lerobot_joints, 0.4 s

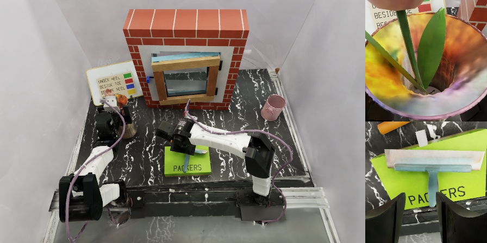R joints 65 107 92 -68 21 77, 185 21 127, 38 -5 -92, -22 -98 -3, 46. L joints 3 65 27 26 0 0, 369 320 172, 98 4 -22, 4 -100 0, 72. Camera -179 -1 964, 52 3 -85, -1 -100 -4
{"right_j1.pos": 64.5, "right_j2.pos": 106.9, "right_j3.pos": 92.0, "right_j4.pos": -67.9, "right_j5.pos": 21.0, "right_j6.pos": 76.7, "right_grip.pos": 52, "left_j1.pos": 2.7, "left_j2.pos": 65.4, "left_j3.pos": 27.1, "left_j4.pos": 25.5, "left_j5.pos": 0.5, "left_j6.pos": 0.0, "left_grip.pos": 81}

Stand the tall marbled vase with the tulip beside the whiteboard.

{"right_j1.pos": 64.5, "right_j2.pos": 108.1, "right_j3.pos": 88.9, "right_j4.pos": -66.2, "right_j5.pos": 20.7, "right_j6.pos": 78.1, "right_grip.pos": 51, "left_j1.pos": 10.0, "left_j2.pos": 71.5, "left_j3.pos": 29.0, "left_j4.pos": 40.5, "left_j5.pos": 2.9, "left_j6.pos": -0.1, "left_grip.pos": 34}
